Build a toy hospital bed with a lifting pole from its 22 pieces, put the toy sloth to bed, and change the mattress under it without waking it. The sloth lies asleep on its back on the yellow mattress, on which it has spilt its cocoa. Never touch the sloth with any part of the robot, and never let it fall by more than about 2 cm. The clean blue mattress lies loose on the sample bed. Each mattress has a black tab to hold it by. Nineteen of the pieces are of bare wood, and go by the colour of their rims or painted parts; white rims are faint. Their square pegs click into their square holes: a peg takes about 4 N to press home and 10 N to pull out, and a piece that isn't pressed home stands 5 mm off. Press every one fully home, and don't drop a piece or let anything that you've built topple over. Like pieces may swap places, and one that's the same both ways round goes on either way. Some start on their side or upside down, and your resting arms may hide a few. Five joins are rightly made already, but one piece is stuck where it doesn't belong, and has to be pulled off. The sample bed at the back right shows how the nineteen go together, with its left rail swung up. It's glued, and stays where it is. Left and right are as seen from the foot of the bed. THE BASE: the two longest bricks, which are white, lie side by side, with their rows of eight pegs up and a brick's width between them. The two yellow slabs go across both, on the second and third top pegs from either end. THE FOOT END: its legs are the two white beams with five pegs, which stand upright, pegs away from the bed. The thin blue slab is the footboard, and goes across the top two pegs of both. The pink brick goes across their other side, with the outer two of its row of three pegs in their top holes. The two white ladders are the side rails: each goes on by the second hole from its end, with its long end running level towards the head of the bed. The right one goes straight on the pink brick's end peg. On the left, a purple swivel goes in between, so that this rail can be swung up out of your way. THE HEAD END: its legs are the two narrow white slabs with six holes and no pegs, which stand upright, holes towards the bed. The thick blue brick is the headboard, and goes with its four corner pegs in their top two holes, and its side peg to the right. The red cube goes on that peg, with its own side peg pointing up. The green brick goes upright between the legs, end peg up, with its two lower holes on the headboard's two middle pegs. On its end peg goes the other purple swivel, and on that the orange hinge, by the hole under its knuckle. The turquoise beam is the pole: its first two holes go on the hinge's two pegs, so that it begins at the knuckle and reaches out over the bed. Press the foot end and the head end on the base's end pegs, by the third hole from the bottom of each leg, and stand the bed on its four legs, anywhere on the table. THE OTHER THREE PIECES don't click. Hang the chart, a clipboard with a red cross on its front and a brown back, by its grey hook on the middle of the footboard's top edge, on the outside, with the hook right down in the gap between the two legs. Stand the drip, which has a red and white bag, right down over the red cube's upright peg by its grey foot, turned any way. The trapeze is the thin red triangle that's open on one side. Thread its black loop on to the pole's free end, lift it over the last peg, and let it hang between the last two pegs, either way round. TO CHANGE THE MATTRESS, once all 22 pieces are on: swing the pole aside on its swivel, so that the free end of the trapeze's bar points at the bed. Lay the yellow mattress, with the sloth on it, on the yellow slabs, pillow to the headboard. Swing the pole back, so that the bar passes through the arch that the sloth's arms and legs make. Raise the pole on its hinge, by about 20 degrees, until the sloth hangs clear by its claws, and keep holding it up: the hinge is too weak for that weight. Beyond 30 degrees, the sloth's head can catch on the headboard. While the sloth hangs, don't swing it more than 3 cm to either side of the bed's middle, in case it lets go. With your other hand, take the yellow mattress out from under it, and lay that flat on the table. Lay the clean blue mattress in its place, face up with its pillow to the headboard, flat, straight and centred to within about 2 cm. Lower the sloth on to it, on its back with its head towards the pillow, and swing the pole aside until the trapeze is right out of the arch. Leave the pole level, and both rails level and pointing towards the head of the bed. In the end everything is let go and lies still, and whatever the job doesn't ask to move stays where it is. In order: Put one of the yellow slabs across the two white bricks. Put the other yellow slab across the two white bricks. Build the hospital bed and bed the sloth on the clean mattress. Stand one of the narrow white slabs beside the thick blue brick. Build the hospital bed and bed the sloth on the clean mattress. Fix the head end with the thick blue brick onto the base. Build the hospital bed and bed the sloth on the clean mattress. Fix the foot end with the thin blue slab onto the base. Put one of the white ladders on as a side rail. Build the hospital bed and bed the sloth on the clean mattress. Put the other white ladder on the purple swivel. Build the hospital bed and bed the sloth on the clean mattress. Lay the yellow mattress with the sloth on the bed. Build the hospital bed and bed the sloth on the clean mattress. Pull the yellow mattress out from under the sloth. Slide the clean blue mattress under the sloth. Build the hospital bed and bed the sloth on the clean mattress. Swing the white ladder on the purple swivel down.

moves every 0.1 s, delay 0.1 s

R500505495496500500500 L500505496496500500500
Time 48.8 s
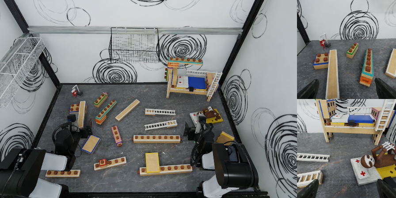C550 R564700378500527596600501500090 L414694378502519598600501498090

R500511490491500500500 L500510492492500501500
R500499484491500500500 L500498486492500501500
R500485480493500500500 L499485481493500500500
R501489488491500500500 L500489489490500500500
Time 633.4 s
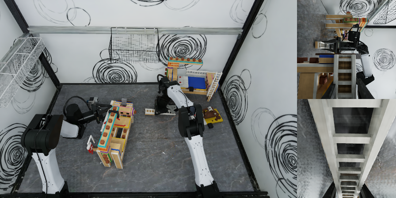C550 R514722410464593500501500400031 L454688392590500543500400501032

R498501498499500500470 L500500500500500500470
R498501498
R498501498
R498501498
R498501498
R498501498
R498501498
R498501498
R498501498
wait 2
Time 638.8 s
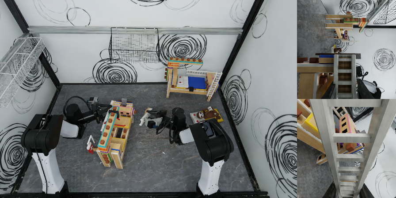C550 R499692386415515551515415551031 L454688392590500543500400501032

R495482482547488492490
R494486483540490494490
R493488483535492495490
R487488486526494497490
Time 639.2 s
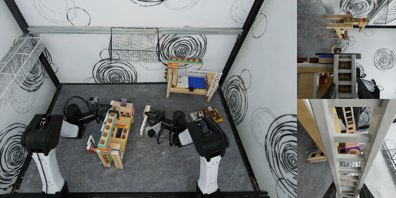C550 R497692383411506546503402519031 L454688392590500543500400501032

R482488489519495499490
R486488492513497500490
R493488497510499501490
R500487500509500501490
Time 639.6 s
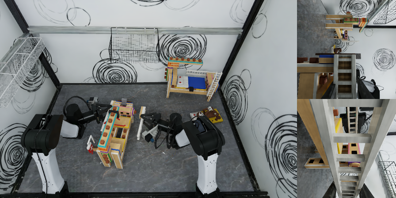C550 R492692380409504540499400508031 L454688392590500543500400501032

R502487501509501502490
R502487501508500502490
R502487500508501502490
R502488500508501502490
R502488500507501502490
R502488500507500502490
R502488500507500502490
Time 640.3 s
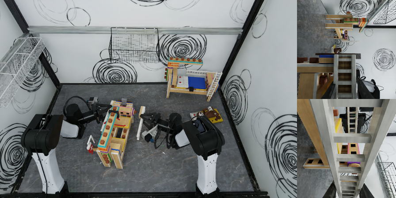C550 R492692380409504540499400506031 L454688392590500543500400501032

R502488500507500502490
R502488500507500502490
R502488500507500502490
R502488500507500502490
R502489500507500501490
R501492499505500501490
R501495499503500501490
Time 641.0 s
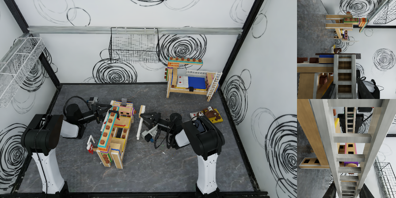C550 R492690380409501540500400502031 L454688392590500543500400501032

R500496499
R501497499
R501498499
R501498500
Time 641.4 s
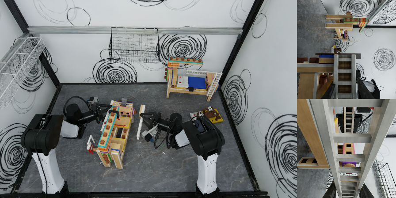C550 R492689380409500540500400501031 L454688392590500543500400501032

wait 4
R499498499502499500490
R498498499502497500490
R498498500503497500490
R498498501502498500490
R497501501
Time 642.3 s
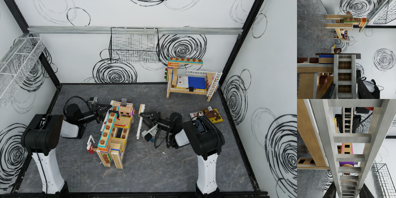C550 R491688380408499539501400499031 L454688392590500543500400501032

R495502501
R494503501
R494503501
R493503500
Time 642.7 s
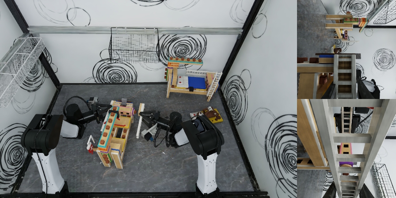C550 R491687381408498539501400498031 L454688392590500543500400501032

R492503499
R493504499
R495505500
R496506501
